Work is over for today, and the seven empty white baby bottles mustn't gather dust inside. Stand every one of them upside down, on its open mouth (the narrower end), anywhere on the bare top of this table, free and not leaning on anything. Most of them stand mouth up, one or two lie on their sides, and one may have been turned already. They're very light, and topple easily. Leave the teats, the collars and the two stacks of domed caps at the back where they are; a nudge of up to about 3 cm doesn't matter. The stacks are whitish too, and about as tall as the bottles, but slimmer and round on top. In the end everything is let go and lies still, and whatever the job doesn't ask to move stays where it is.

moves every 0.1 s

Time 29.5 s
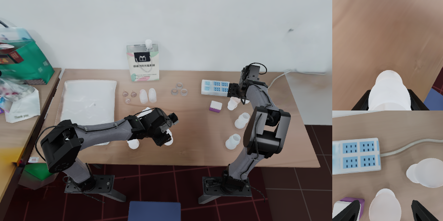C560 R590699391513585552597499477079 L498708335550584520556486418050

R450462488501498525517 L497457518483487470500
R434473486501497534509 L498461517482488469500
R425476486502497540500 L500459518482488467500
R420474485504497543500 L501454519483488465500
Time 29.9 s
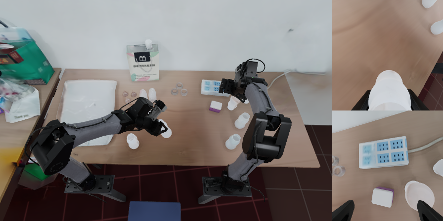C560 R574692389489583554595524481091 L494703344566573517564458436050

R418474481504497544500 L501451519484488464500
R417475478504496545500 L501449520485489464500
R418472481505497545500 L500447521485489464500
R419469482507497545500 L499446521486489464500
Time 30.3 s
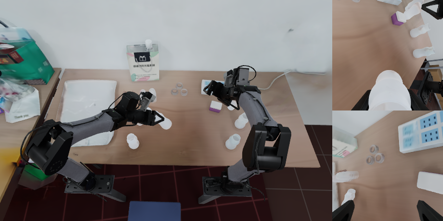C560 R550689381458573554580558484091 L490696352581555520558430458050

R419465483508497546500 L498445521486488464500
R422461482508497546500 L497445521487488464500
R424457483509496546500 L496444522488488464500
R428454480510496545500 L494445523488488465500
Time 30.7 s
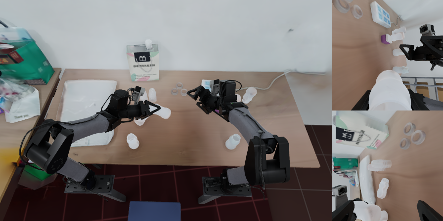C560 R526686373433550555552584487091 L487687360590533530539410482050

R431452477511496545500 L492448523487487466500
R441451478511497542500 L492455521488489469500
R450449481511498539500 L492461518489490472500
R466450489511499532500 L493467514493492478500
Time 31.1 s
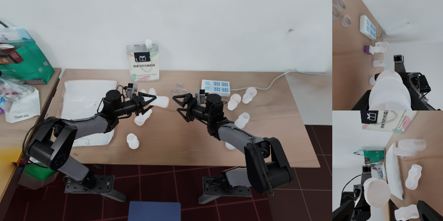C560 R506681363418522553520598492091 L485678367591513539514401500050

R478457495509501525500 L494471511496494483500
R490469501506502517500 L495477508499495489500
R495480502504502512500 L496483507501496492500
R498487502502501508500 L497488505502497495500
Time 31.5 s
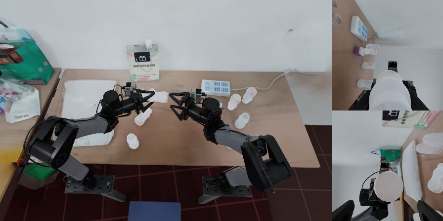C560 R502672362416505554505600498091 L484674368591505542504400505050

R499493501501501505500 L497490504503498497500
R500496501500501503500 L497492504503498498500
R500498500 L497492504504498499500
L498493503503499499500
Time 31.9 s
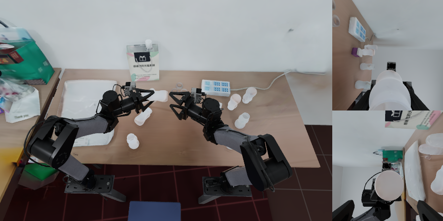C560 R502671362416503555503600498091 L483673369590504543502400504050

L499495502
L499496501
L500496501
L500497500
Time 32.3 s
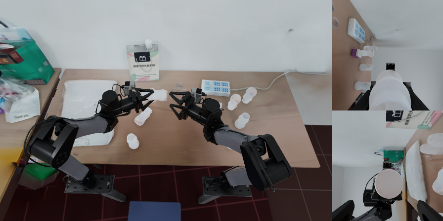C560 R502671362417502555501600498091 L483672369590503543502400503050

L501498500
L501498500
L501498500
L501498500
L501498500
L501498500
L501498500
L501498500
L501498500
R495502504500499500495 L500498500
R490503507500499500495 L500498500
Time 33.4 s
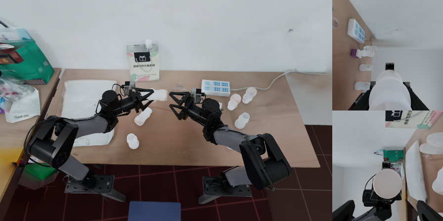C560 R501673362416503555502600497089 L483672369590503543502400503050

R481501513500499501492
R476493518502500501492
R475484522505501502492
R478481522506502503492
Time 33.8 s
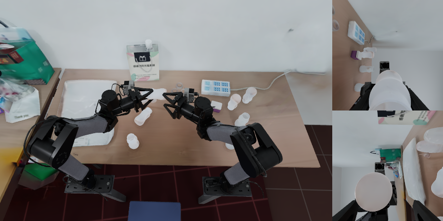C560 R494675366415505553503600495078 L482672370589503545502400503050

R484485517504502502493 L502499498
R489489514503502502500 L502499498
R495490510 L502499498
R497491508 L501499498
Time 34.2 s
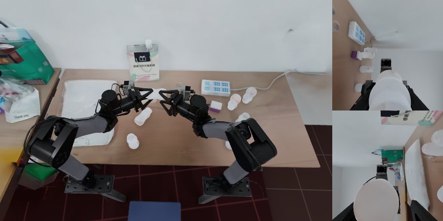C560 R490675368416503554502600496073 L482672371589503545502400503050

R498491507501501501495 L501499498
R498491507501500501495 L501499498
R498491506501500501492 L501499498
R498493506501500501492 L501499499
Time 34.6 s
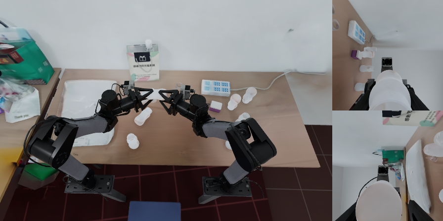C560 R490673369416502554501600498065 L482672370590503544502400503050

R499494505501500500492
R500497503500500500492
R500499501500500500492
R500501500499500499492
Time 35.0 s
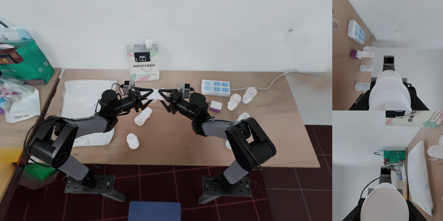C560 R490672370416501554500600499055 L482672370590503544502400503050

R500502500499500499492
R500502500499500499492
R500501500499500499495
R500502500499500499495
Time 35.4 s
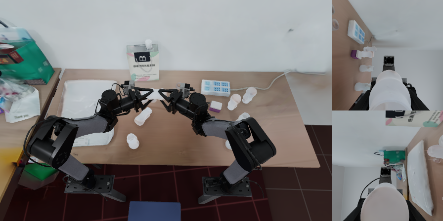C560 R490672370416501554500600498053 L482672370590503544502400503050

R500501500499500500506 L500500500500499500533
L500500499501499500533
L500500500500499500519
R501497499
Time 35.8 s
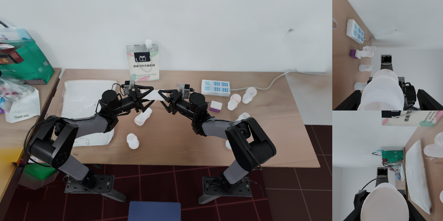C560 R490673370416504554502600496053 L483671370590502543501400502082

R504496497502500500500 L494502498
R508497495 L489502496
R517500492503498493500 L484505493502501505500
R527504489503497487500 L481508490504503510500
R536511489504495476500 L486516492508507520500
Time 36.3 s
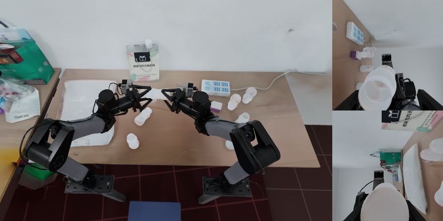C560 R495672371417508556508600498053 L480670369590503544505400496082

R537520487504492468500 L494527492509511528500
R535530487502489461500 L500534491511514535495
R534531488502487458500 L501536490512515539495
R535531487502486457500 L494539480513515541492
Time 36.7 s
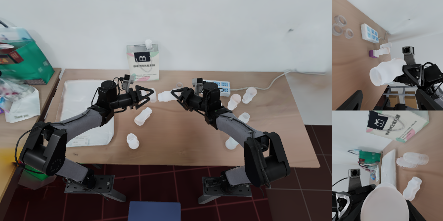C560 R507677372423534554542591503053 L480674369590524536533408480076

R537533484501486457500 L488542472513516543492
R539534482501486456500 L482544464512516544495
R542533483501487455500 L478543462513515545500
R545533485501488455500 L471542457514514545500
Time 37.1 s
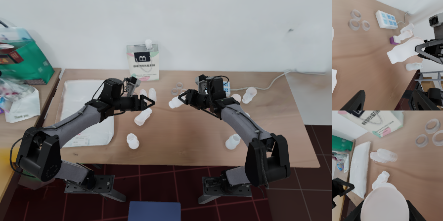C560 R518684371437561548573567512053 L479682361580552530560432459070

R547533487501489454500 L465541454514514546500
R548535488501490454500 L455538448515513546500
R549537489500491454500 L447539444514513546500
R543536491500492459500 L443540444512511543500
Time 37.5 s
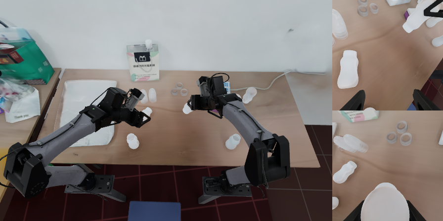C560 R531691369463580548593531521053 L472687346561572532571468438070

R536534493500492463500 L443541447509509541500
R525528494499494472500 L450538460505505534500
R517527493498495479500 L458532471503503528500
R511525491497496486500 L466526482500500521500
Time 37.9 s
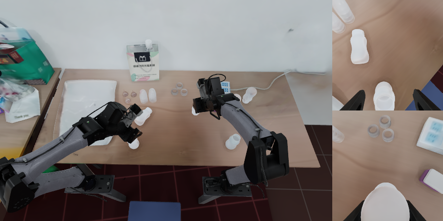C560 R538696369481585549596507526053 L463693335544582536571493430070

R508523491496497490500 L472522486498499516500
R505518493496498493500 L477519489497498512500
R503515494497499495500 L481517489496499510500
R502514494497499497500 L483516489496499508500
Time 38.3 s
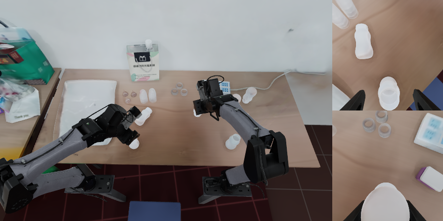C560 R539698369485586549596502526053 L460694334539584538571498429070

R502513494497499497500 L484515490496499508500
R502513494497499498500 L485515490496499507500
R501511495498499498500 L485515490496499507500
R500507497 L487513491496499506500
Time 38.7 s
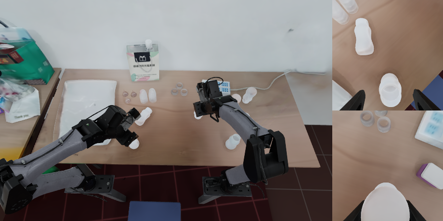C560 R540701367487588546596501527053 L458696333536586536571500430070

R500502500 L492508494497499504500
R500499502 L496504497
R500499502 L498502499
R500499502
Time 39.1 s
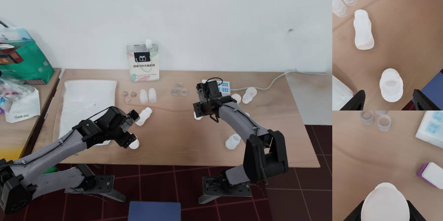C560 R540701367487588546596500528053 L457698332533588535571500430070

hold
hold
hold
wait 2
R501510500501500500500 L502504500
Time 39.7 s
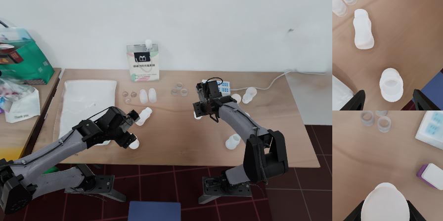C560 R539701367486587547596500528053 L456698332533588534571500430070

R501519500502500499500 L503509499
R501526500503500499500 L504521499
R500525503505500499500 L507529501
R499516506506500500500 L508531504502499497500
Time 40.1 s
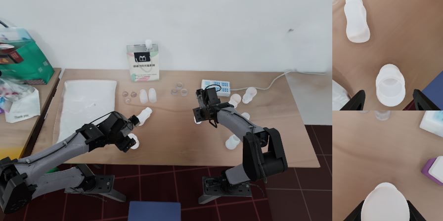C560 R540710366488587547596499527053 L455706329531590532571501429070

R498507509506500500500 L510529507503499496500
R498503506503499500500 L511519510503498496500
R499503502 L511511510503498496500
R499503500 L511502510503498496495
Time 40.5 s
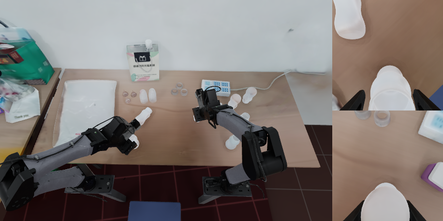C560 R540711368487585551596498527053 L455713329532589533571501429069

R500503498 L509500508503499497495
R500503498499500500524 L507501506502499498492
R500503498499500500524 L506502504501499498492
R500502498499500500515 L505502503500499499492
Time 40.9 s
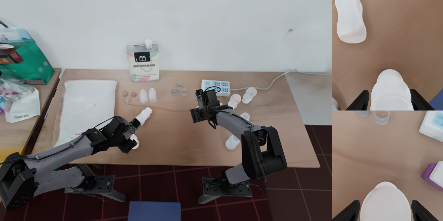C560 R540712367488586550596498528075 L456713330533588534571501430059

L505502503500499499492
L504501503500499499492
L503499503501499499492
L502499502501499499492
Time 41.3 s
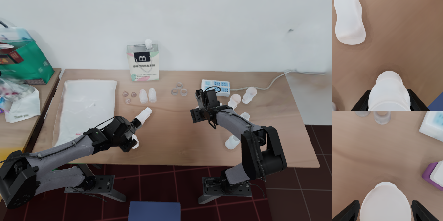C560 R540712367488586550596498528076 L457714331533588535571500430050

L501499501500500500492
L500500500500500500495
L500500500500500500495
R499493500 L500494500499500499506
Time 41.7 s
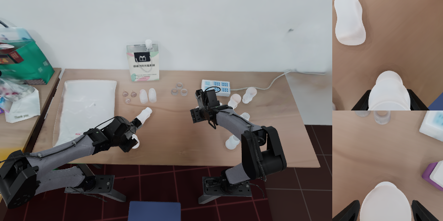C560 R540712367488586550596498528076 L457714331533588535572500430050

R499488500 L500489500499499498500
R496474503500500502500 L503478504496497492500
R493460506500501505500 L507467508493495486500
R481449516500502514500 L514458516490492476500
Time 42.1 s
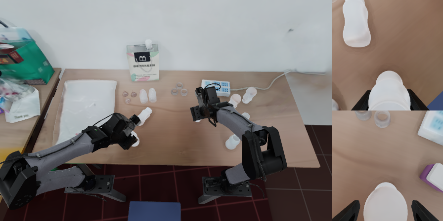C560 R539707369487586550596499527076 L458710334537586535575495434050

R471449520499504523500 L520456518487491469500
R458458522496505534516 L525459519484491464500
R450470522492505541516 L531459521483492461500
R446478516489505546509 L535458524483492458500
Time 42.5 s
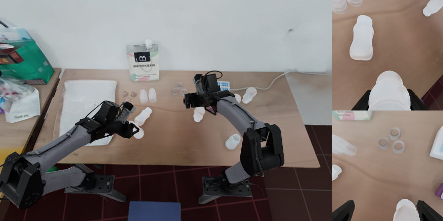C560 R530695376469580551595520525091 L460702341553579532579468448050

R446475512490506549500 L537455527484492456500
R448465508494507551500 L537451529485491455500
R449459505497507552500 L537447531486491455500
R453461495496506552500 L535445532486490455500
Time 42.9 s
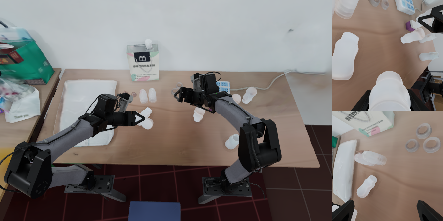C560 R515692378440564547576564510091 L469693351577556531564429471050

R457456489497506552500 L532445533486490455500
R462444481500506553500 L529447532486490455500
R468435475503506554500 L526450531486490456500
R476435473504505550500 L522452527488491460500
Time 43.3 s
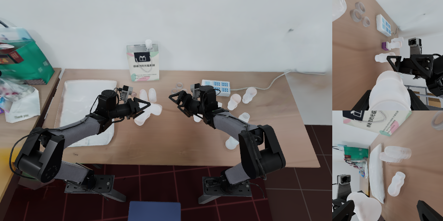C560 R506689370423538550542591495091 L477684363588529538534406493050

R482436474505504546500 L520452524491492463500
R488441481507503537500 L514457517495494471500
R492446485507502529500 L510465512498495477500
R496453492508502521500 L505473508500496485500
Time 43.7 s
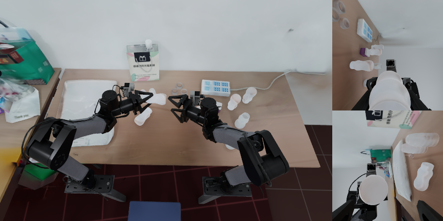C560 R502681363416515553512599491091 L482676368590509542508400503050

R499461495508501515500 L503479506501497490500
R501470498507501510500 L501486503502499494500
R501476499506501507500 L501490502503499496500
R501479499505501505500 L501492502503500497500
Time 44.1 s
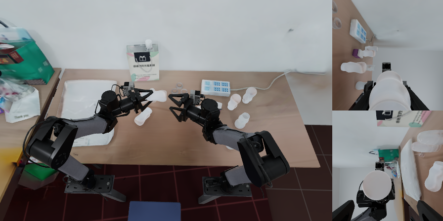C560 R501676362416507554504600493091 L482673369590504544502400504050

R501482499505501505500 L501494502503500498500
R501485499504501504500 L501495501
R501490499503500502500 L500495501
R500496499 L500496501
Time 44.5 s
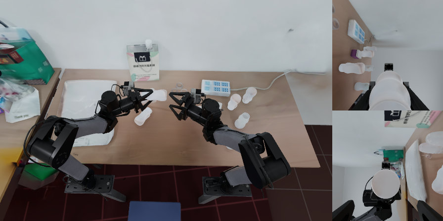C560 R502672362416502555501600497091 L482672369590502544501400503050

L500497500
hold
hold
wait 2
R495501503500500499495
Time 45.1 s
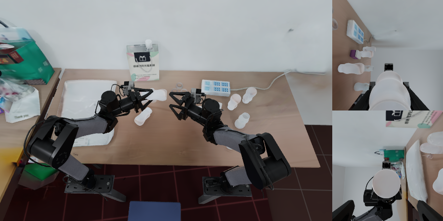C560 R501671362416502554500600498091 L482672370590502544501400502050

R489501507499500499495
R480501513499500498492
R474500521500501498492
R474501525499502498492
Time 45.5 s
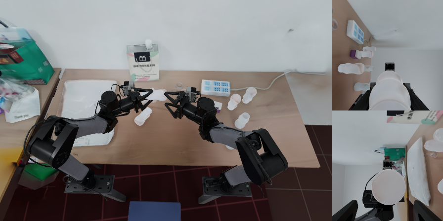C560 R495670364415501553500600498080 L482672370590502544501400502050

R478504525499502497492
R485504521499502497493
R489505517499502497500
R493507512499502497500
